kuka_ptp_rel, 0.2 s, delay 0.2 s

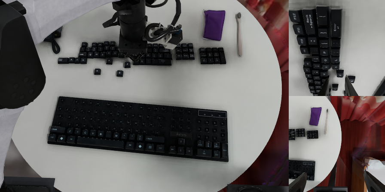R joints -13 79 98 -84 -7 -10, 280 -354 295, 45 2 -89, -1 -100 -3, 92. L joints -37 137 122 -76 0 52, 372 31 52, 1 0 -100, -100 -2 -1, 24. Camera 26 -13 535, 42 3 -91, 3 -100 -2

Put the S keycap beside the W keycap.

L: PTP_REL {A1 0.01, A2 0.23, A3 -0.72, A4 0.55, A5 0.06, A6 -0.02}
L: GRIP(23.4)
